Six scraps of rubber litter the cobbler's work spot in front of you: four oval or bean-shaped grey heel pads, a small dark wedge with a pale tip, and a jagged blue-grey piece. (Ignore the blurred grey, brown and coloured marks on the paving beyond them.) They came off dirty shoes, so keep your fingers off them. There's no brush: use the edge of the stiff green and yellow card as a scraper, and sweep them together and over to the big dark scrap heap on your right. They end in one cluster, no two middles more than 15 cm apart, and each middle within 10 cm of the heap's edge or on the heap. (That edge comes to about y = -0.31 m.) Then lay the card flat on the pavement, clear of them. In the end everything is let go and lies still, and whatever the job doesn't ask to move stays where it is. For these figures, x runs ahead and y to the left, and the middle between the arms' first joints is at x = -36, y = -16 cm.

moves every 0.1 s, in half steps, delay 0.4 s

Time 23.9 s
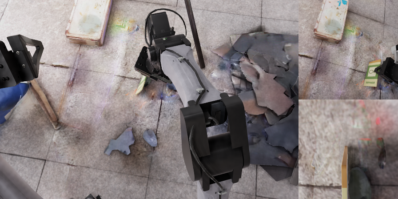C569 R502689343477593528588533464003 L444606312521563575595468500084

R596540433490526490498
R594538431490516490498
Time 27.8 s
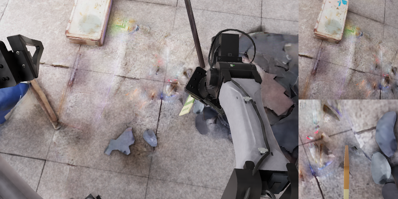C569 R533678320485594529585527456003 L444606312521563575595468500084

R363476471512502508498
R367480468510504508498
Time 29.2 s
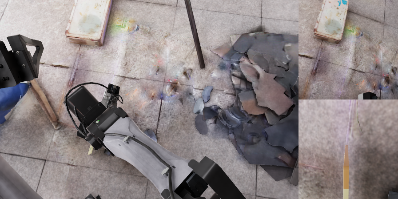C569 R466688298473593525592532478003 L444606312521563575595468500084

R577534497491500485498
R600534491490498479498
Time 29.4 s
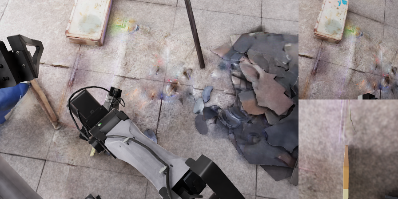C569 R466690297473593525592532478003 L444606312521563575595468500084

R619534485490498477498
R630532478492496477498
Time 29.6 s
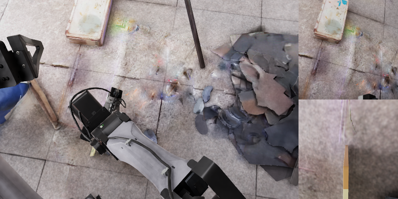C569 R466690297472592526591534478003 L444606312521563575595468500084

R637532468492492475498
R636530462489486473498
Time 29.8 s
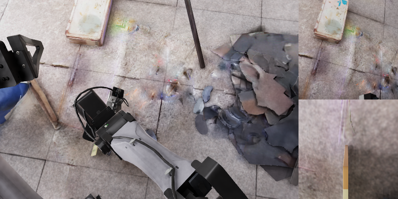C569 R468690298469592525591536480003 L444606312521563575595468500084

R631530459489480473498
R628530455487472474498
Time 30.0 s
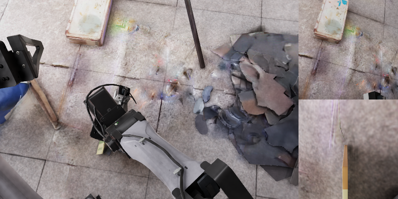C569 R472690299467591526591538482003 L444606312521563575595468500084

R626530454487464474498
R624530452485456472498
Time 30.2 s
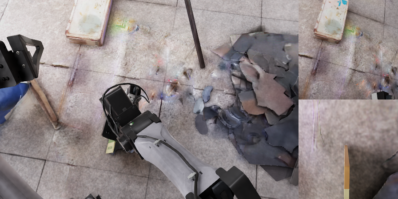C569 R480690299467590527591538483003 L444606312521563575595468500084

R620530453485446472498
R618530453485440474497
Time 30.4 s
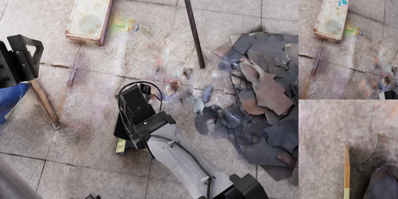C569 R486690300466590527591538486003 L444606312521563575595468500084

R616530458487434474497
R616528464487432472497
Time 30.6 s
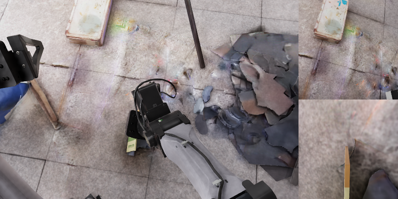C569 R493690301465590527592538492003 L444606312521563575595468500084

R609530471485432472497
R608530477485432472498
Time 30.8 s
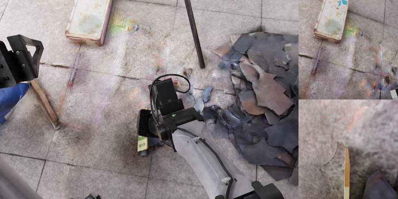C569 R500690302463590524593538501003 L444606312521563575595468500084

R609528485487440472498
R612528493489448471498
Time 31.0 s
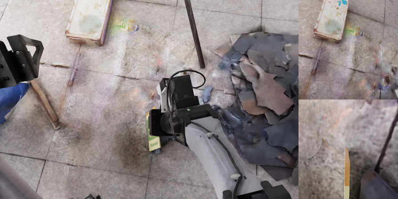C569 R506690302461590521592537512003 L444606312521563575595468500084

R611528497491458471498
R608528502493466469498
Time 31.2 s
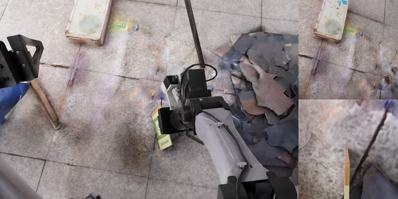C569 R511690303459590516590537525003 L444606312521563575595468500084

R597524499493476469498
R589522499494484466498
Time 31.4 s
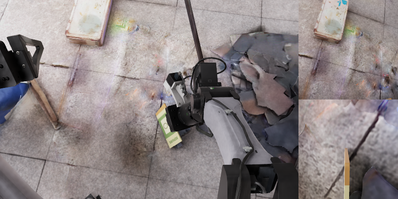C569 R516690305456589511585538536003 L444606312521563575595468500084

R562504485497490470498
R536486473501494471498
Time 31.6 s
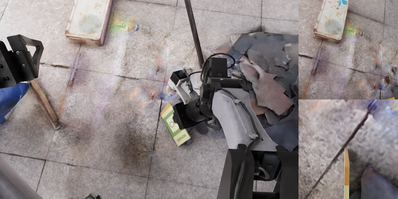C569 R520690306455589507582539542003 L444606312521563575595468500084

R521444466503498471498
R508402462505498469498
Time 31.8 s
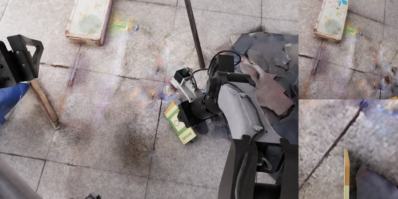C569 R523690307455589504580539546003 L444606312521563575595468500084

R487366460502500477498
R470344458499502484498
